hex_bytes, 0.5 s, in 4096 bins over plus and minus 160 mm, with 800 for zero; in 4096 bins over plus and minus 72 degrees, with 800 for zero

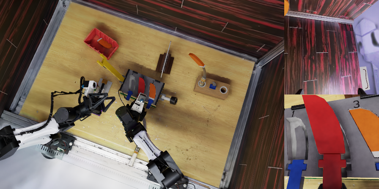R -25 1377 258, 15 62 77, 91 22 -35, 18. L -138 1135 231, 87 -34 35, -38 -92 5, 58. Camera 1469, 0 98 21, 100 0 0

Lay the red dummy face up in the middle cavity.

7FE7F77F8800800800FFF8008008008008008005D0
